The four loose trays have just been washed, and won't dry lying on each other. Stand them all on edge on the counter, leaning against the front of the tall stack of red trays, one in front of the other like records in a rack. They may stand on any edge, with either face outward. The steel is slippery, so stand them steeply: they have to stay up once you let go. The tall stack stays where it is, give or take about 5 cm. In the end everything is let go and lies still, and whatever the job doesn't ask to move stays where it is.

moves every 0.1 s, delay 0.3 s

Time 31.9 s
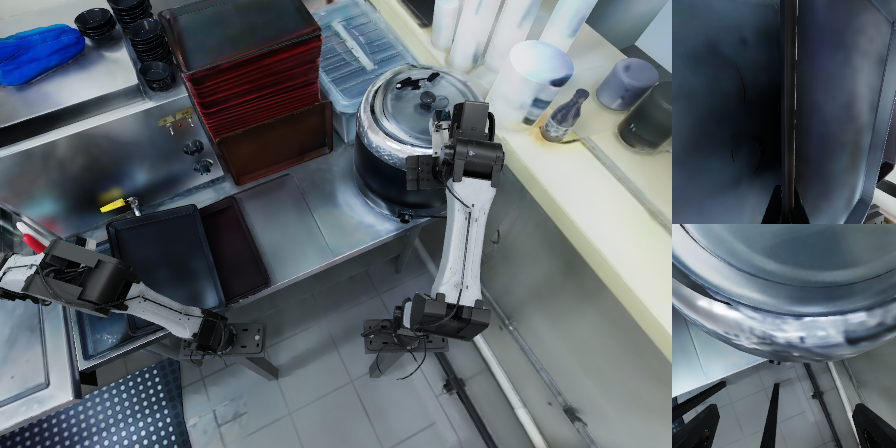C563 R551672366497586550600500506094 L365725331534582546585452523005

L549433545515515517496
L553440544512516516496
L554443543510516517496
L552447543509517518496
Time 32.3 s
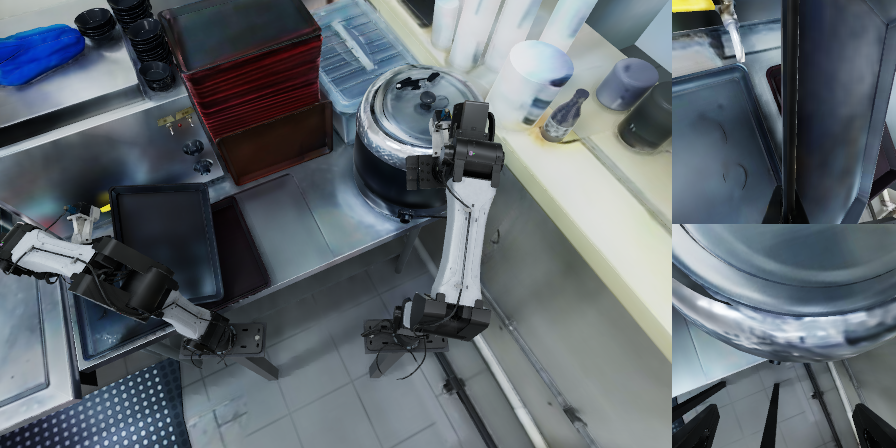C563 R551672366497586550600500506094 L376704344521582553597474501005

L548448543508517521496
L545453545507516523496
L542456547507515525496
L540460549508514527496
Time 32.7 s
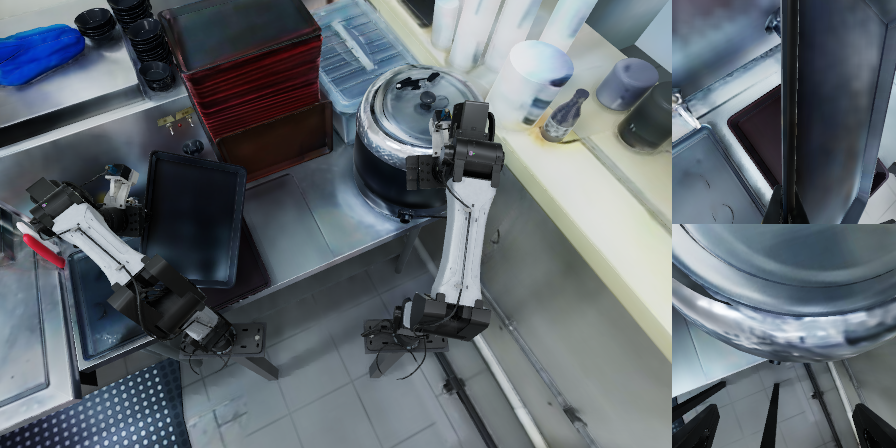C563 R551672366497586550600500506094 L397690357522582554596491475005

L538461551510512528496
L536466554511511528496
L535470558512510528496
L533474561514509528496
